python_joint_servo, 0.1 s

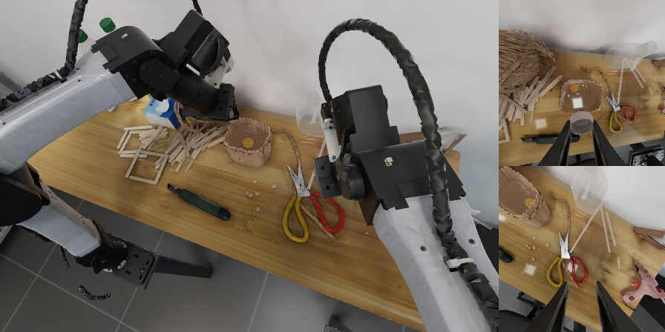R joints 28 84 73 -55 -1 -3, 304 -145 169, 36 21 -91, 52 -85 0, 40. L joints -30 105 99 -64 -1 -34, 366 99 181, 32 -17 -93, 4 -98 19, 30. Camera 91 -140 651, 33 29 -90, 35 -92 -17
right.servo_j([0.488, 1.472, 1.282, -0.954, -0.024, -0.056])
right.gripper.move(0.040)
left.servo_j([-0.527, 1.824, 1.735, -1.116, -0.017, -0.592])
left.gripper.move(0.030)

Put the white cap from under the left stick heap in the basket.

right.gripper.move(0.038)
left.servo_j([-0.556, 1.975, 1.820, -1.116, -0.015, -0.453])
left.gripper.move(0.024)
